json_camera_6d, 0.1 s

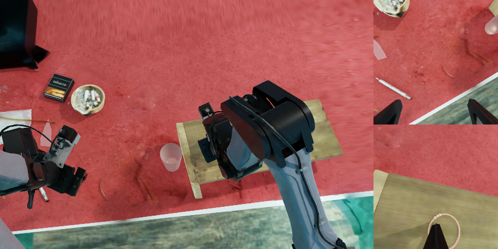R 76 31 1034, -13 -24 96, 91 -41 2, 0. L -301 115 936, 18 4 98, 91 37 -18, 88. Camera 1099, 0 -40 -91
{"right": {"position": [0.076, 0.031, 1.034], "rotation": [-0.385, -0.881, -0.277, 0.914, -0.406, 0.023], "gripper": 0.000}, "left": {"position": [-0.301, 0.115, 0.936], "rotation": [0.371, -0.928, -0.035, 0.911, 0.371, -0.181], "gripper": 0.088}}

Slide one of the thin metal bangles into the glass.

{"right": {"position": [0.046, 0.059, 1.026], "rotation": [-0.417, -0.861, -0.291, 0.890, -0.451, 0.061], "gripper": 0.000}, "left": {"position": [-0.301, 0.115, 0.936], "rotation": [0.371, -0.928, -0.035, 0.911, 0.371, -0.179], "gripper": 0.088}}
